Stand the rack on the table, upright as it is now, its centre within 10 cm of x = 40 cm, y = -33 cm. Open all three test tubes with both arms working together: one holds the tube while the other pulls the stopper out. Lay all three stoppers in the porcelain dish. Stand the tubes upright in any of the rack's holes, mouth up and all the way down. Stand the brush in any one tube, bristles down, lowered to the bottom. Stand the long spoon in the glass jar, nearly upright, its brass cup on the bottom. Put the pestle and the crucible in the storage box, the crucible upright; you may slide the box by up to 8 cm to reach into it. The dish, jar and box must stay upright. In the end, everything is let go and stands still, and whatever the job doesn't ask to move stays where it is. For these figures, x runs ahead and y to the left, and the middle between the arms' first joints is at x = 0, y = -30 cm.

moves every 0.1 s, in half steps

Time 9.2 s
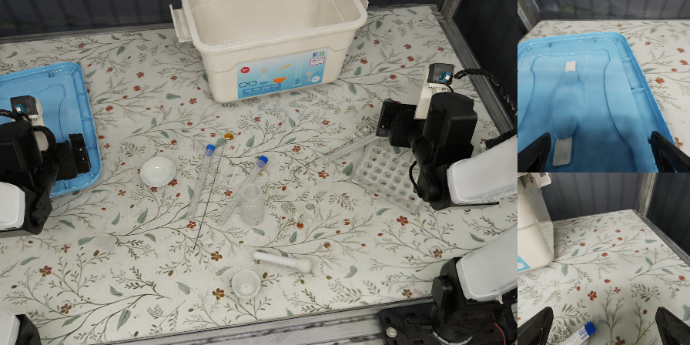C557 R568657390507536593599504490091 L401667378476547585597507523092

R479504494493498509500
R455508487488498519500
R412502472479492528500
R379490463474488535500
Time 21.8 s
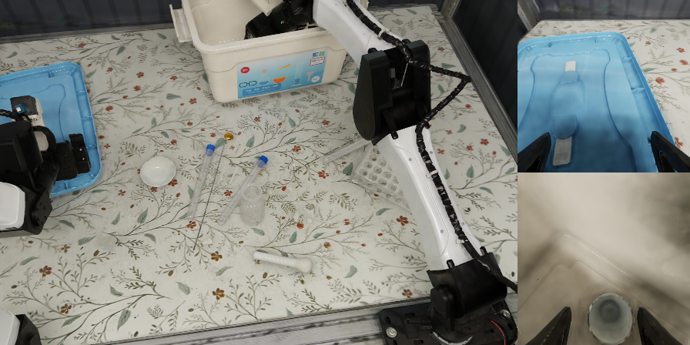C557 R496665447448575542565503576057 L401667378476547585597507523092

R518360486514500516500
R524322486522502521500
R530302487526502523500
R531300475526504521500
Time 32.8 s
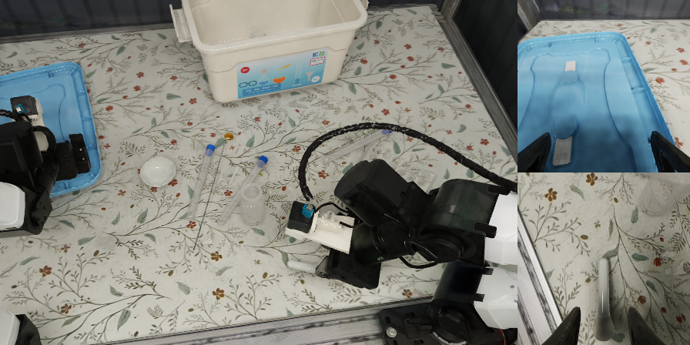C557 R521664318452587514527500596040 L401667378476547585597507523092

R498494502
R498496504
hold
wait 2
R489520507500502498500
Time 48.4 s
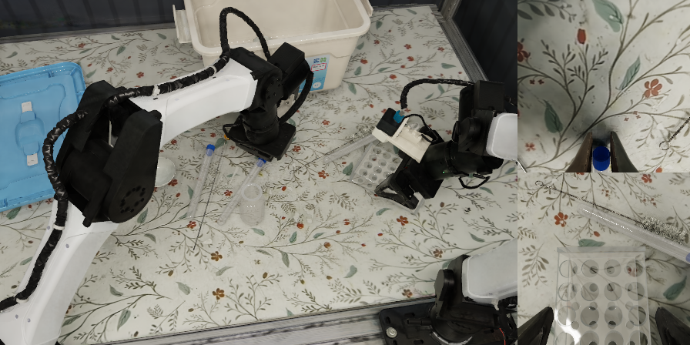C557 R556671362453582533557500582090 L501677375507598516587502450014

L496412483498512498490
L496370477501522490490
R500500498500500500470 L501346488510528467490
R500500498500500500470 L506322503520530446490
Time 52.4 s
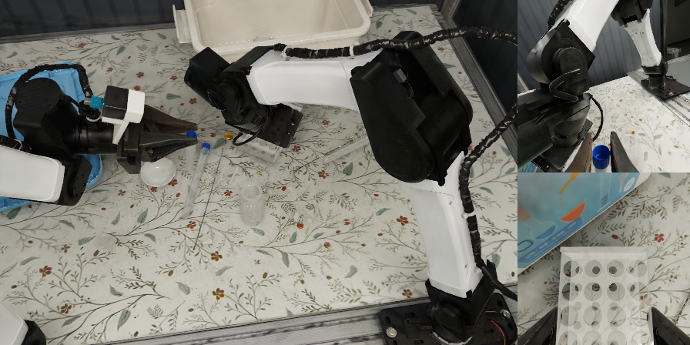C557 R504666388527582551589499454075 L474627350600498501502527404014

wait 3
R496508500
R496518500
R496528500
R498538496
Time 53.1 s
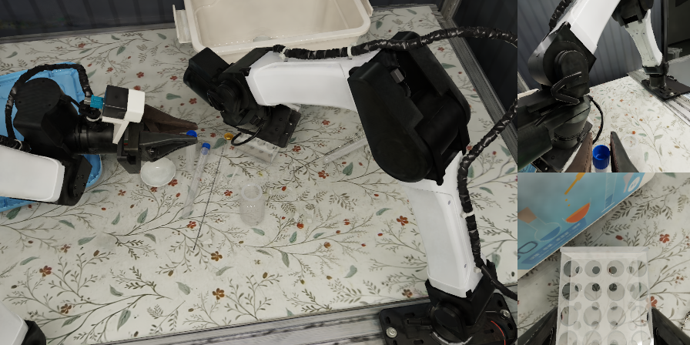C557 R503667389526581552589501454075 L474627351600498502502527404014

R503538492
R505536490
R505526490
R505518492
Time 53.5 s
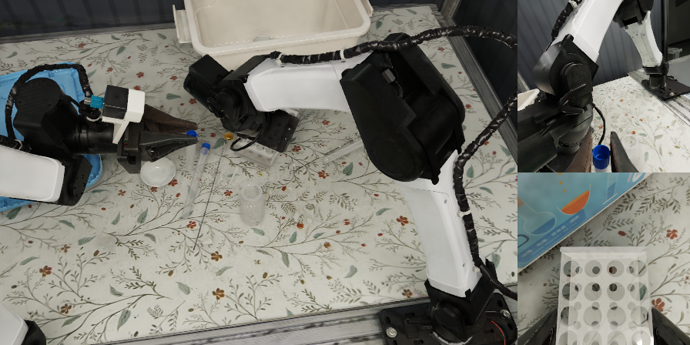C557 R503670389526581552589502454075 L474627351600498502502527404014

R507516491
R507516491
R509516489
R509516489
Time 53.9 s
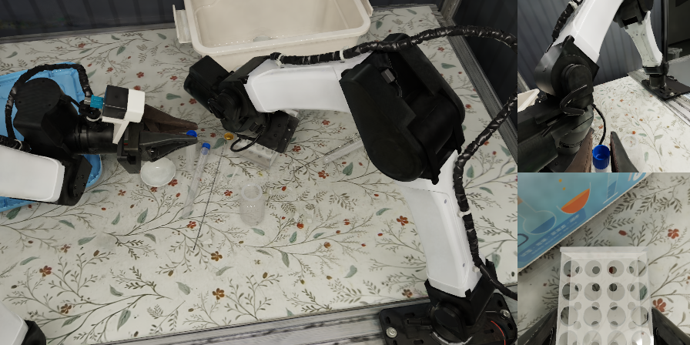C557 R503671388526581552589501454075 L474627351600498502502527404014

R507512491
R503506494
R500504496
R500504496
R500504496
R500504496
R500504498
R500504498
R500504498
R500504498
R500502498
hold
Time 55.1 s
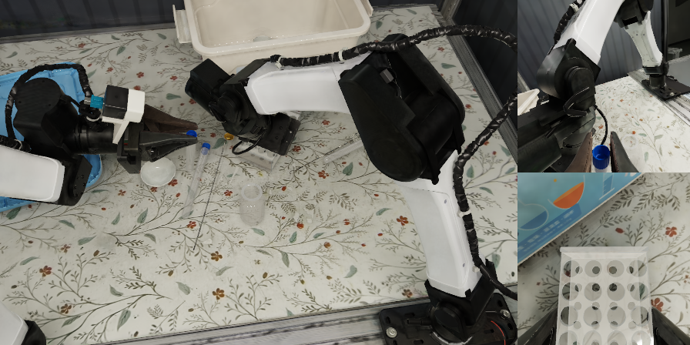C557 R503671388527581552589500454075 L474627351600498502502527404014

R500502498498500500517
R500502498498500500517
R500502498498500500513
hold
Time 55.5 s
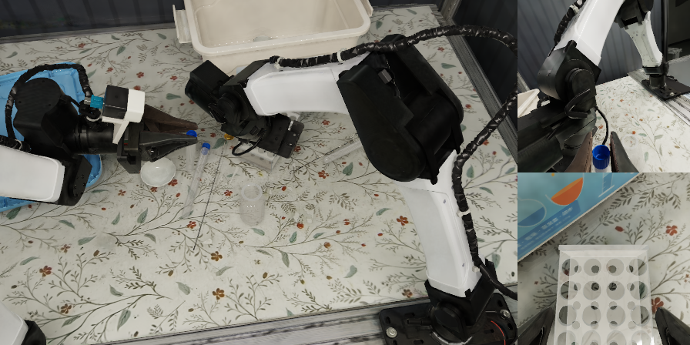C557 R503672387527581552589500454090 L474627351600498502502527404014

hold
hold
R500474498
R502448498
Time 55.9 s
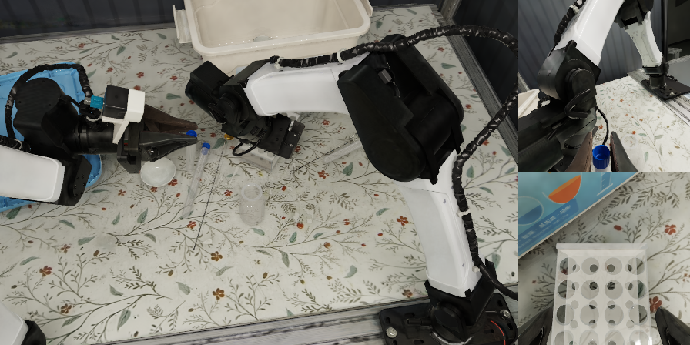C557 R504672387528582550589498454090 L474627351600498502502527404014

R495406491501498510500
R483366488504494521500
R470344479504478541500
R461340470502462555500
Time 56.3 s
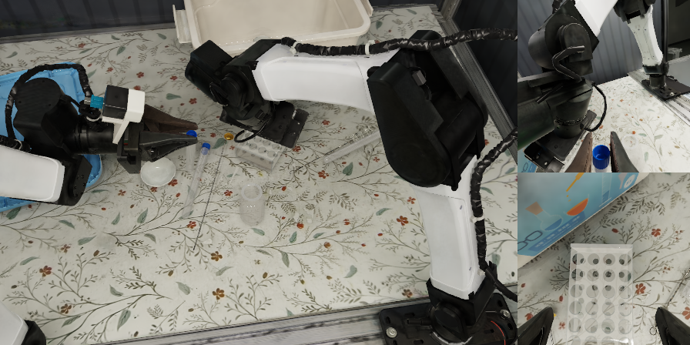C557 R503658384518585550591505459090 L474627351600498502502527404014

R459378471500446556500
R456422481500436552500
R448458496505430547500
R443468508511426545500
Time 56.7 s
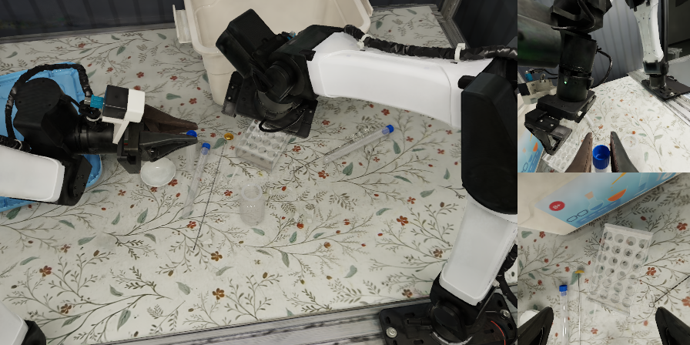C557 R500650378486588546596523484090 L474627351600498502502527404014

R434456513521422547460
R428438518533420550460
R429424520543420549465
R432418519549422550485
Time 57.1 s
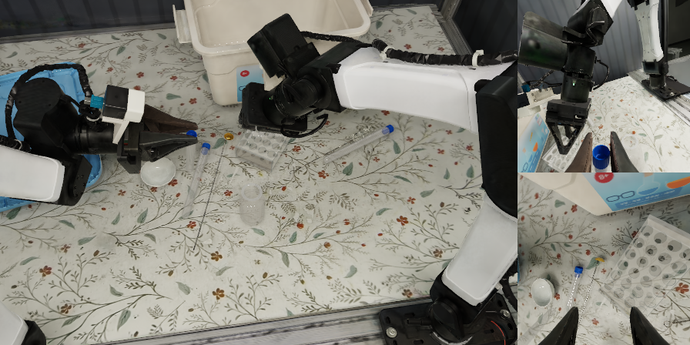C557 R495653377458582539591538517040 L474627351600498502502527404014

R438414515555422548493
R442410514561424547500
R449406508565426545500
R451400503569428546500
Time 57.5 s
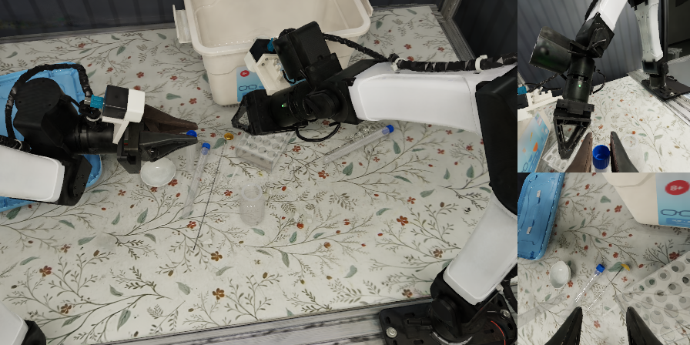C557 R490652377435568532573546551037 L474627351600498502502527404014

R458398497573430546500
R463396492577430547500
R469398487579432547500
R474398481581434547500
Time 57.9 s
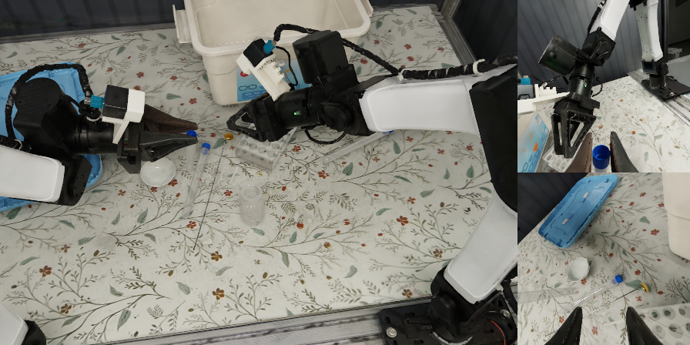C557 R487648374417550524546539580037 L474627351600498502502527404014

R479406474582436545500
R483414468582436545500
R488426462582436543500
R490438459580436543500
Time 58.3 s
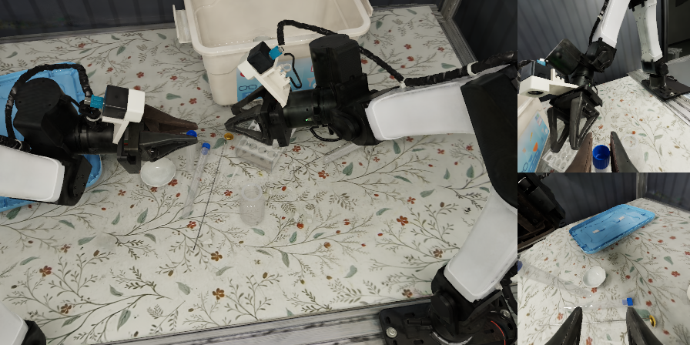C557 R485642370405530510516518597037 L474627351600498502502527404014

R493448451576436543500
R496452447574436544500
R494462443568434544500
R492472441563434545500
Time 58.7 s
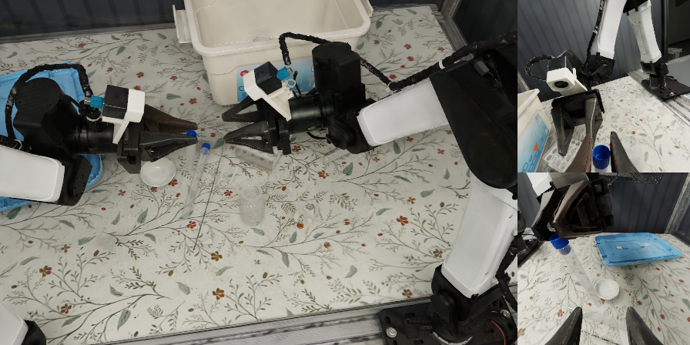C557 R483642363402514488487493599037 L474627351600498502502527404014

R481484450548438537500
R470488461538444534500
R476476477531460528500
R486470480526472521500
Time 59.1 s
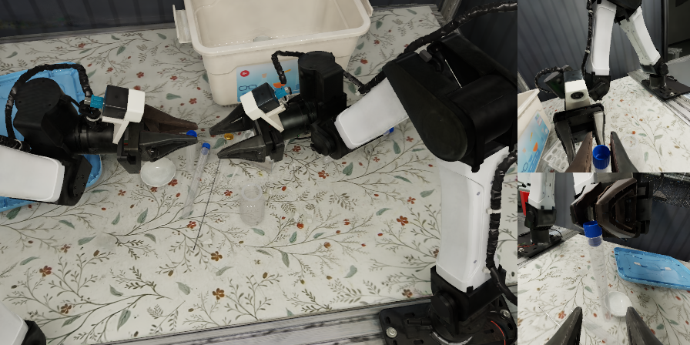C557 R479645359405505468468479592037 L474627351600498502502527404014

R500466486519484514500
R503466494515490512500
R500468496513492509500
R500470496513492509500
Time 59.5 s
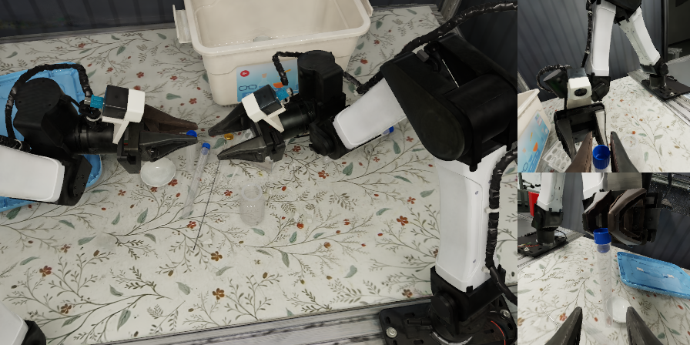C557 R479644358407503464465475590037 L474627351600498502502527404014

R500474498509494507500
R500480498508496505500
R502486498
R500490500
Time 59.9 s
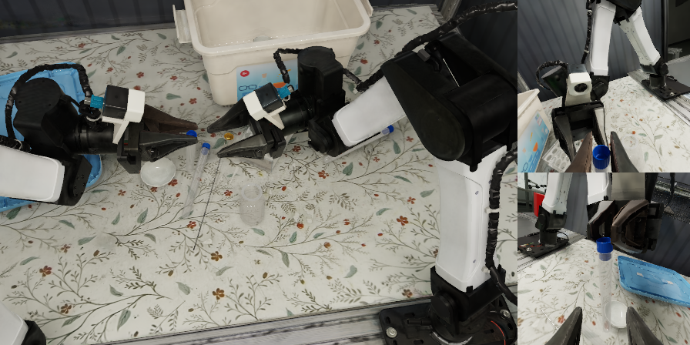C557 R479642358408502462463471588037 L474627351600498502502527404014

R500492500
R500494502
hold
hold
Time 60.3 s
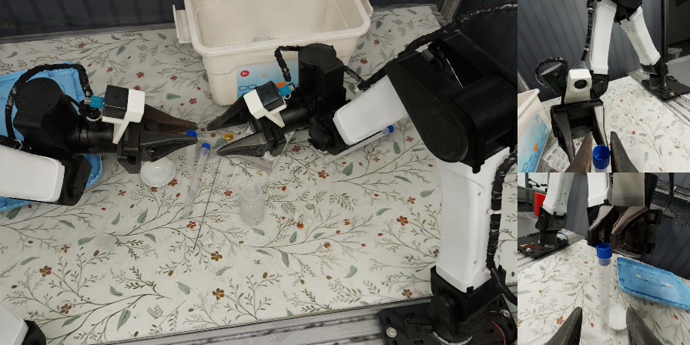C557 R479640358408502462463470588037 L474627351600498502502527404014

hold
hold
hold
hold
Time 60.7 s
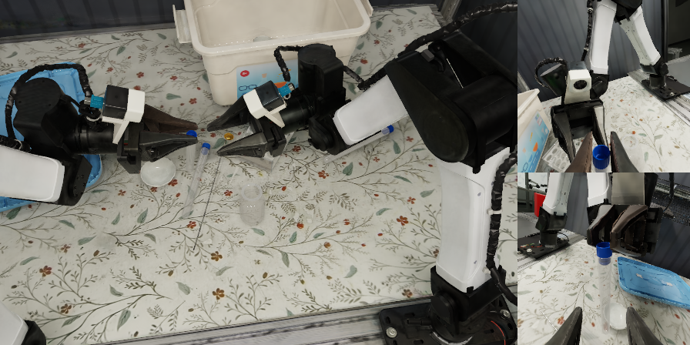C557 R479641358408502462463471588037 L474627351600498502502527404014

hold
R478502498502504500500
R456504495502506500500
R443504486
R441506484
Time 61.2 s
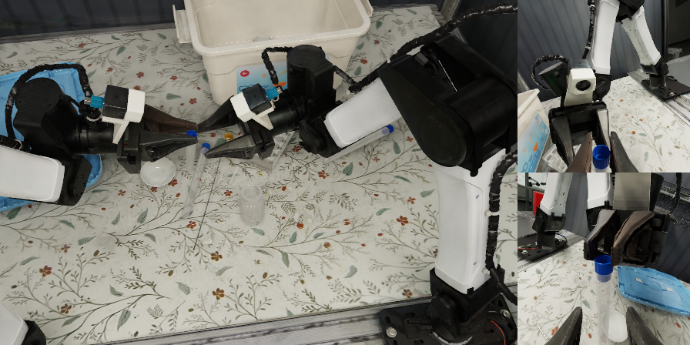C557 R474639355408502461463468587037 L474627351600498502502527404014

R457514489498504498500
R468518498496504498500
R481522504494504497500
R489526507494504497500
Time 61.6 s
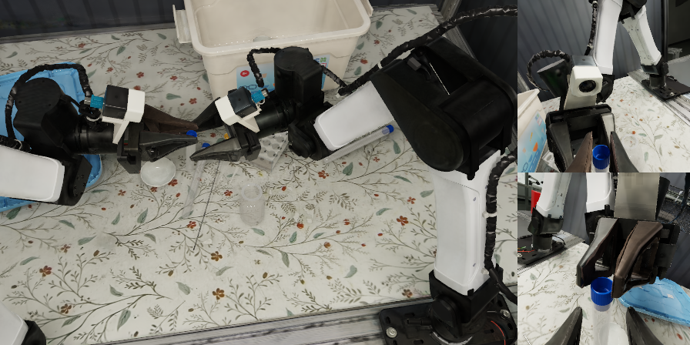C557 R469638353408502462463467587037 L474627351600498502502527404014

R493528505492504495500
R493526505494504495500
R494524503494504495500
R494524503494502495500
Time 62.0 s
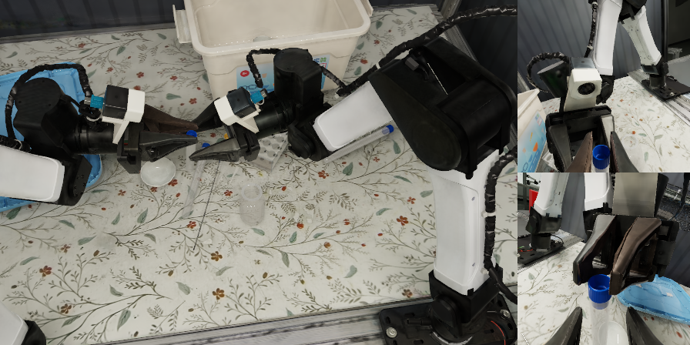C557 R469639354407502463464467587037 L474627351600498502502527404014

R496522502494502497500
R496518502
R498506500498500500464
R500498498500500500464
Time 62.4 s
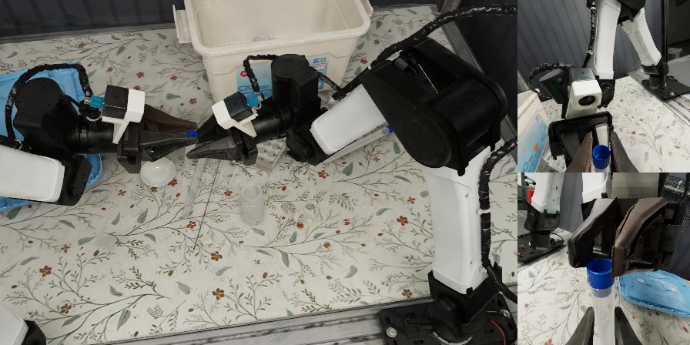C557 R468642354407503463464470588014 L474627351600498502502527404014

R500496498502500500486
R500496500502500500488
R502496500502500500488
R502496500502500500488
R500496500 L503484494
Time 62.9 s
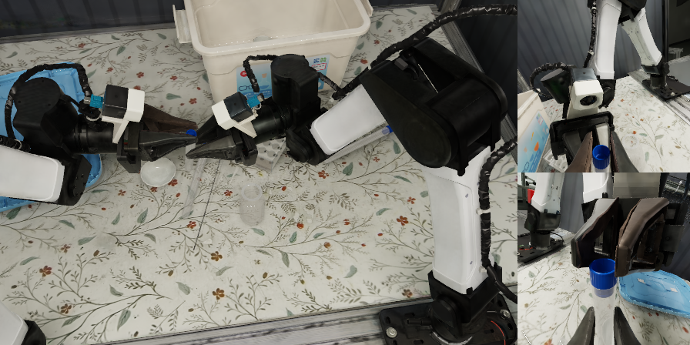C557 R468642354407503463464470588013 L474627351600498502503527404014

R500496500 L505466489
R502494500 L508444483
R502498500 L510424479
R504506502 L515412475510502499490
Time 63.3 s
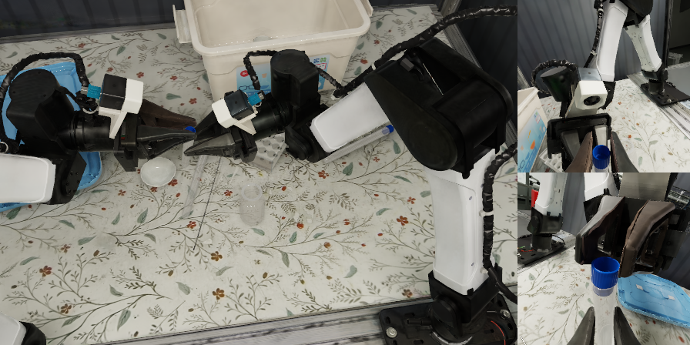C557 R468638353408502461463465586013 L474623350600499504504520402014

R502520504492502495490 L515404475512502497490
R502530504489504493490 L517396474518504498490
R504520502492502495490 L515416475510502499490
R504504500 L509464489
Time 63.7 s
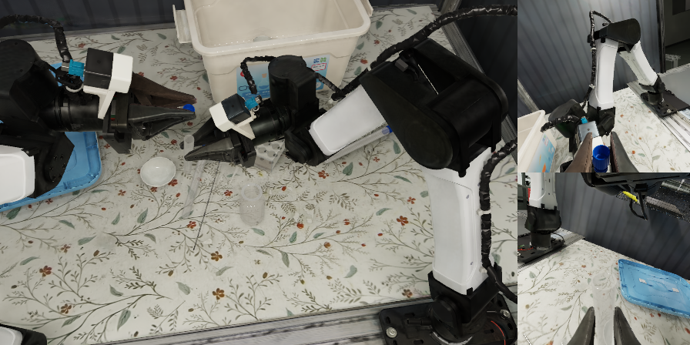C557 R468642353407504463463471588013 L476606345600497501502530405014

R502492500 L508492499494500501490
R502492500 L505506507494498501490
R502492500 L505504507
R502492500 L505502507
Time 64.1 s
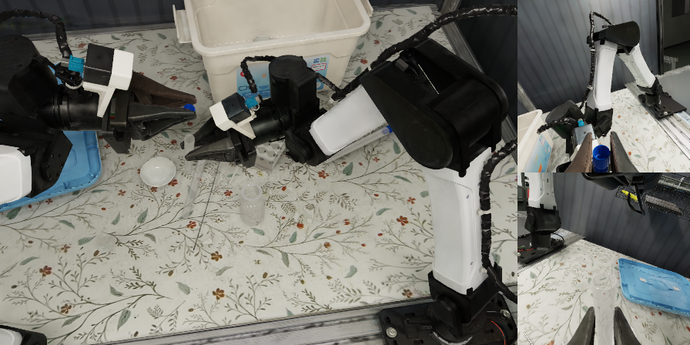C557 R468642353407504463464472589013 L477606344600498501501527404014

R500492500504498504490 L506502505
R500494498 L504500504
R500494498 L502500504
L502500504
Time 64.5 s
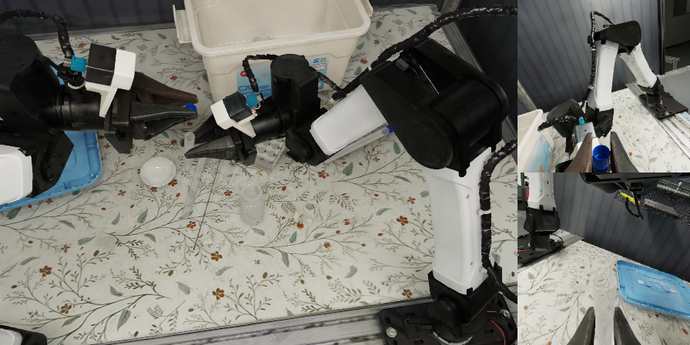C557 R468641354407503463464470588013 L477606345600498502502527404014

hold
hold
hold
hold
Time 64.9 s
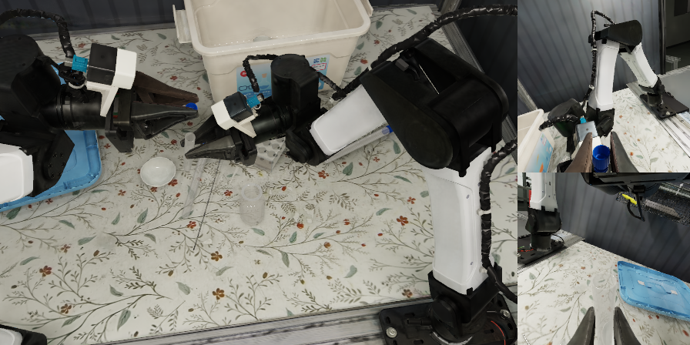C557 R468641353407502462463470588013 L477606345600498502502528404014

hold
hold
R514498524493510493490 L490512519504490504490
R529494547487518489490 L482526538509480507490
R557480585478536483490 L465552565508466517490
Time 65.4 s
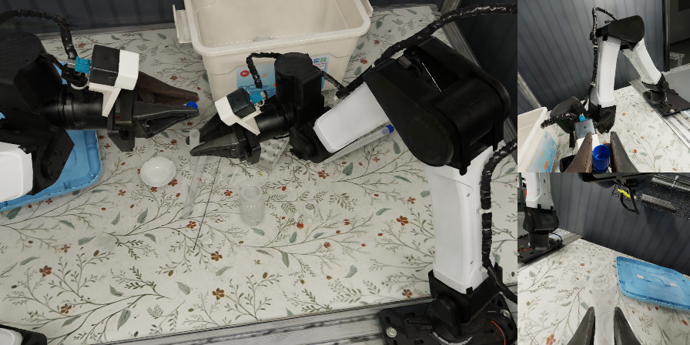C557 R471643358406504466466476591013 L477608347600500506506530405014

R578460611474552483490 L451576583503458526490
R585438622473564489490 L444596584500458536490
R585436624473570493490 L445612576497464544490
R576456613470564497490 L448624557494474552490
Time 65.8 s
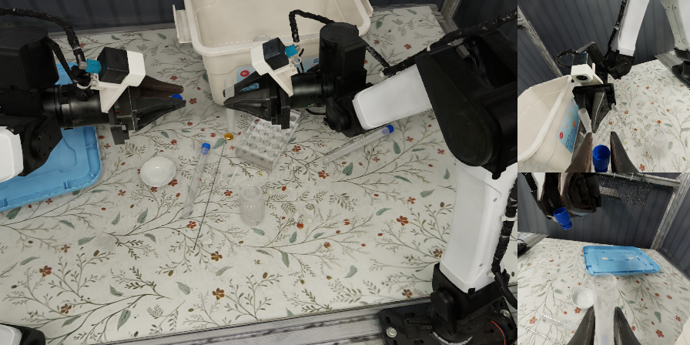C557 R485635378400506496495487599013 L469619361595516527520534408014

R573474609470558501490 L449626543492484557490
R554494580478542502490 L451626523489496563490
R536506554486528502490 L453626509487506565490
R515520528494516503490 L453626489481520564490
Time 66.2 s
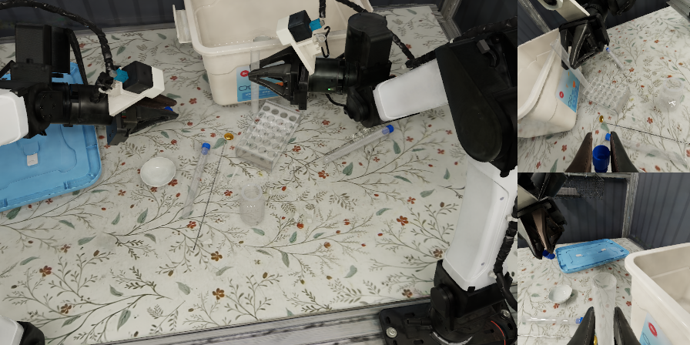C557 R494635390402507516516499599013 L464636368585544529512537408014

R506536515498510502490 L452626475475530562490
R503530508500508500490 L454618463468538557490
R504512504504506500490 L457610453462544552490
R501492506506506503490 L463592450459544542490
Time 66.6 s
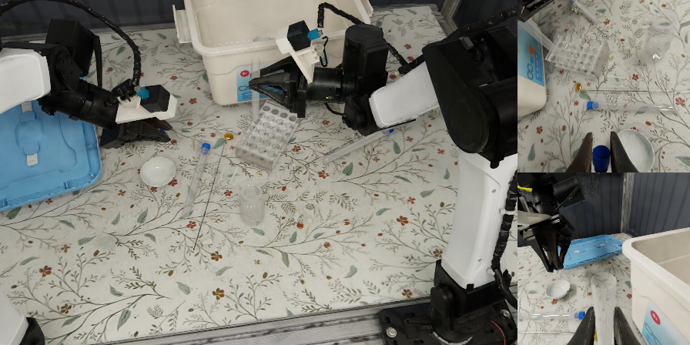C557 R494640390402508517517502598013 L458653369571570509487526404014

R502490504508504503490 L470578446456544533490
R502492504506504501490 L476560447459536522490
R502496504504504500490 L486546448460528514490
R502498502 L492526449469518507490
